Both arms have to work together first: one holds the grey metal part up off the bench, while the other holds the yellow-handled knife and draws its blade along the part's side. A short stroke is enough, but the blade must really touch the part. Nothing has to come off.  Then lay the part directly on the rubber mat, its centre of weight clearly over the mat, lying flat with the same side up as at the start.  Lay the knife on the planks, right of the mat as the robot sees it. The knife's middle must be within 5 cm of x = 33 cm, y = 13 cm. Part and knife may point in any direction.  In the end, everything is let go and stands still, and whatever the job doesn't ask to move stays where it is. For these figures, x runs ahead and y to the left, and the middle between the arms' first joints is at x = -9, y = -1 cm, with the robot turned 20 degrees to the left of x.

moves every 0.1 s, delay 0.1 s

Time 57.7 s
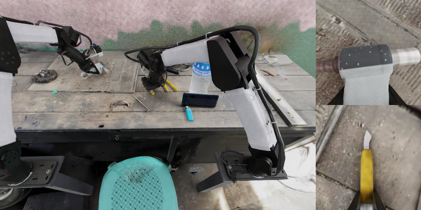C550 R494625384478591535584500554016 L413617411537587533557507418052

R508508513502504499490 L475559483487497511490
R509508512501504498490 L475557480486496511490
R510508511501504498490 L476556480486497511490
R510507511501504498490 L477554480486497511490
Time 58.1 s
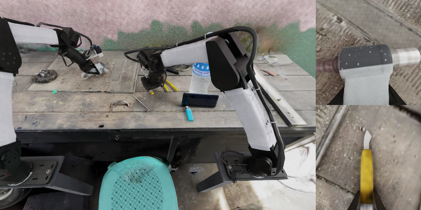C550 R493625385477591536584500554016 L413619411537587534558507419052

R511507511501504498490 L477553481486497511490
R511507511501504498490 L477553481486497511490
R511507510501504498490 L477553481487497511490
R511507511501504498490 L477553482487497511490
R511507511501504498490 L477553481487497511490
R511507510501504498490 L477552481487497511490
R511508510501504498490 L477552481487497511490
R511508511501504498490 L477552481486497511490
R511508510501504498490 L477552481487497511490
R511507510501504498490 L477552481487497511490
R511508510501504498490 L477552481487497511490
R511508510501504498490 L477552481487497511490
R511508510501504498490 L477552481487497511490
R511508510501504498490 L477552481487497511490
R511508510501504498490 L477553481486497511490
R511508509500504498490 L478549483488497511490
R511508507500503497490 L481539486490497509490
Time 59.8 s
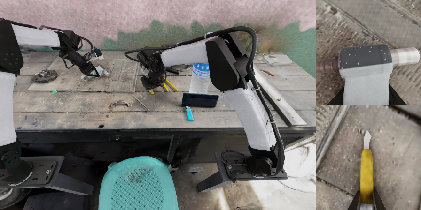C550 R493625386477590537585500553016 L412623410535588531558506419052

R510507506500502497490 L481537485490497509490
R509508505500502497490 L481537486490497509490
R509507505500502497490 L481537486490497509490
R509507505500502497490 L481536486490497509490
R509507505500502497530 L482536486490497509529
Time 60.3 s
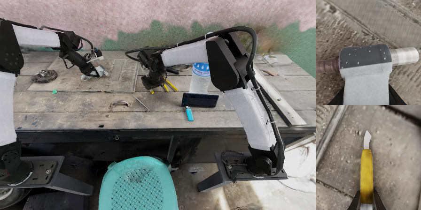C550 R493625386477590537585500552016 L412623410535588531558506419052

R509507505500502497530 L481536486490497509529
R509507504500501497522 L481536486490497509523
R506507501 L483536486490497509500
R503507498 L484536486490498509500
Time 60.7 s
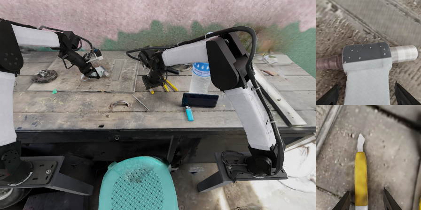C550 R495625388479590539586498551045 L411623410535588531558505419079

R502507497 L484537485490498509500
R502507496 L484537486490498510500
R501507496 L484537486490498510500
R502494496 L482524484490498510500
R501481496 L480510483490498510500
R503461491 L474489481492498510500
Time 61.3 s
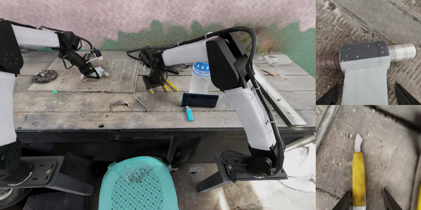C550 R497625387482591537587497550045 L411623408536589527558502418079

R501442489 L469468483495498510500
R503427481503499504500 L463455481498498509500
R496427488506499508500 L469469489500498509500
R497418483508499509500 L467474484498499509500
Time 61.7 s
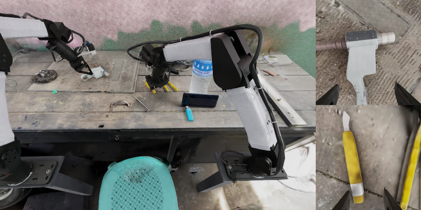C550 R501616383486593533587495550045 L404606404535589529559503419079

R499442483505499506500 L475498483494499509500
R499462484503498504500 L479511486493499509500
R495475488502498504500 L484517491494499509500
R495480488501498503500 L486520491493499509500
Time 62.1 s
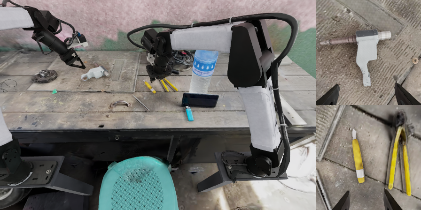C550 R502607382484592536587496549045 L402601402535589530559504419079

R494477489502498504500 L486520491493499509500
R494477489502498504500 L486520491493499509500
R494477489502497504500 L486520491493498509500
R493476490502497504500 L486520491493498509500
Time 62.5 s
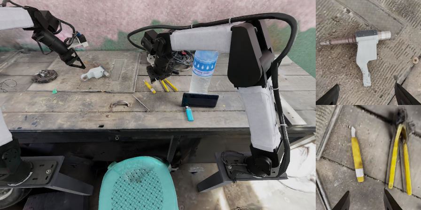C550 R503608382485592536587496549045 L402601402535589530558504419079

R493476490502497504500 L486520491493498509500
R493476490502497504500 L486520491493498509500
R493476490502497504500 L486520491493498509500
R493476490502497504500 L486520491493498509500
R494477491502498504500 L486519491493498509500
R495481494502498504500 L488518493494499508500
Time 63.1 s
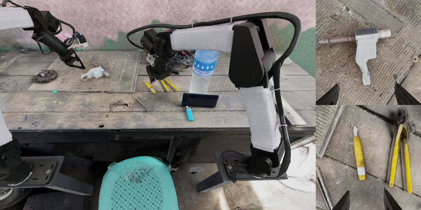C550 R502604380483591537587496550045 L401601401533590528559504419079

R497490496 L490516495495499506500
R499498497 L491515497496499505500
R499500497 L492515497496499505500
R498499498 L492515497496499505500
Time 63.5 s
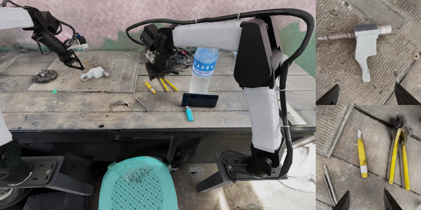C550 R501602380482591538587497550045 L400602401532591527559504419079

R498499498 L492515497496499505500
R498499498 L492515497496499504500
R498499498 L493515497496499504500
R498499498 L494514497496499504500
R498499498 L494514497496499503500
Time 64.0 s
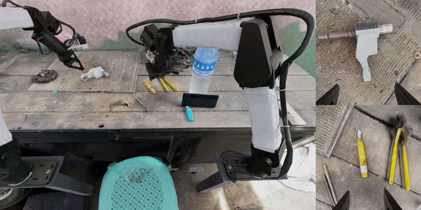C550 R501602380482591538587497550045 L399602401530591527559505419079

R498499498 L495514497496499503500
R498499498 L495513498496499503500
R498498499 L495513498496499503500
R499497500 L495513498497499502500
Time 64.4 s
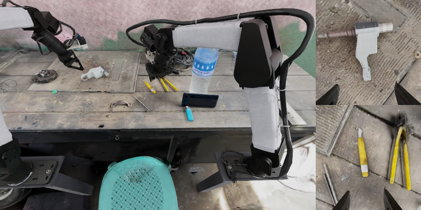C550 R501603379481591537586497550045 L399602400530592527559504419079

R499497500 L495513499497499502500
R499497500 L496513499497499502500
R499497501 L496513499497499502500
R498497501 L496513499497499502500
R498497501 L496513499497499502500
R499496501 L496513499497499502500
R498496501 L496512499497499502500
R499497501 L497512499497499502500
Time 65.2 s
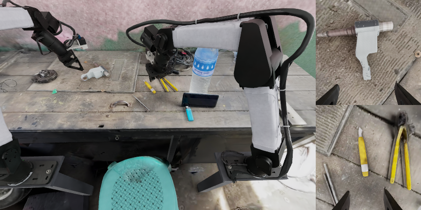C550 R501603379481591537586498550045 L399602400529592526559505419079

R498496501 L497510499
R498497501 L498507499
R498496501 L499506499
R499496501 L499506499
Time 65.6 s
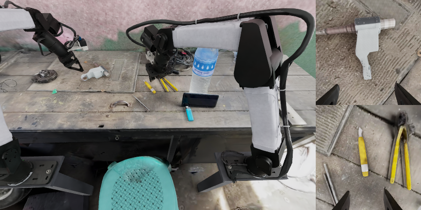C550 R501603379481591537586498550045 L398604400528593525559504419079

done
